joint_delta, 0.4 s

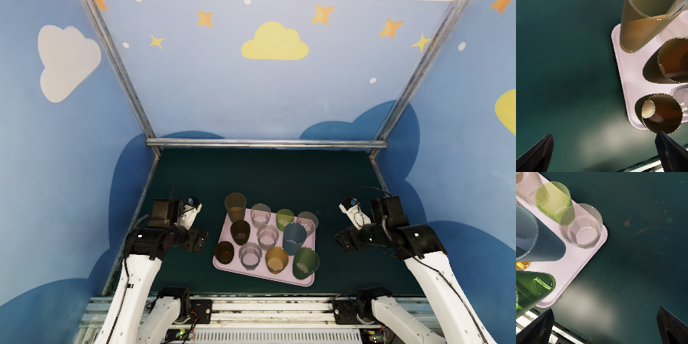R joints 10 51 58 -68 -9 -17, 198 -242 196, 44 24 -86, 49 -87 1, 96. L joints -4 48 53 -65 9 16, 201 270 177, 47 -17 -86, -36 -93 -1, 97. Camera -115 65 879, 64 -1 -77, 0 -100 2

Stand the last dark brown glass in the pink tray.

done
